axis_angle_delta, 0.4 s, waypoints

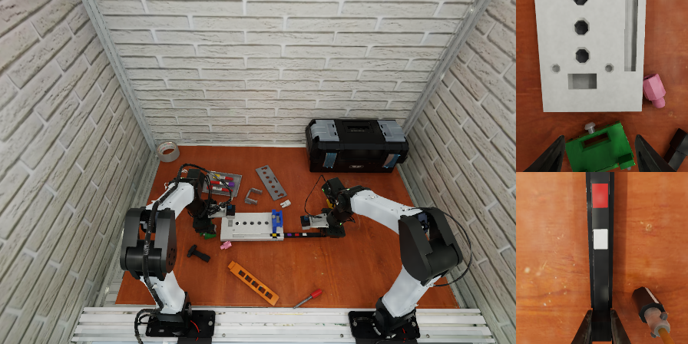R 285 -165 36, -2 19 -98, 100 2 -1, 16. L 309 236 57, 1 -31 -95, -100 -2 0, 64. Camera -118 80 895, 62 0 -78, 0 -100 1

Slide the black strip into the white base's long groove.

right gripper: 1.3
left position: -0.3 -0.3 0.1; rotation: -0.93 0.36 -0.06 1.6; gripper: 6.4
